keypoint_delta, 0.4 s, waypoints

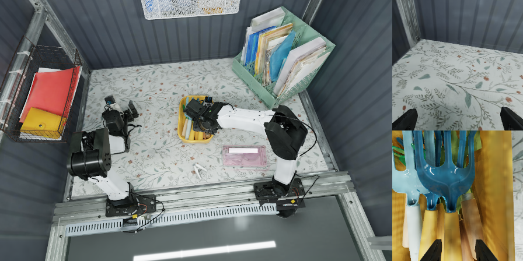R 16 853 463, -9 91 40, 99 14 -8, 35. L -362 823 555, -23 27 94, 96 -10 26, 90. Camera 922, -2 89 46, 100 2 0

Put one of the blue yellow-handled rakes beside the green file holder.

R494528515498497502489498504
